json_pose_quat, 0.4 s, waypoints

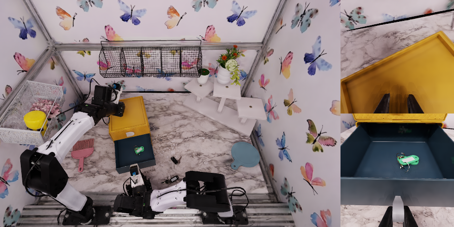R 159 88 101, 90 23 -36, 25 -97 1, 11. L 448 187 237, 70 -18 -69, -25 -97 -1, 21. Camera -117 -62 893, 62 0 -78, 0 -100 0
{"right": {"position": [0.159, 0.088, 0.101], "rotation": [0.068, -0.819, -0.108, -0.560], "gripper": 0.011}, "left": {"position": [0.448, 0.187, 0.237], "rotation": [0.047, 0.913, -0.119, 0.388], "gripper": 0.021}}

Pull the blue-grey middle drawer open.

{"right": {"position": [0.141, 0.076, 0.098], "rotation": [0.068, -0.825, -0.111, -0.550], "gripper": 0.006}, "left": {"position": [0.436, 0.191, 0.210], "rotation": [0.043, 0.930, -0.121, 0.344], "gripper": 0.020}}
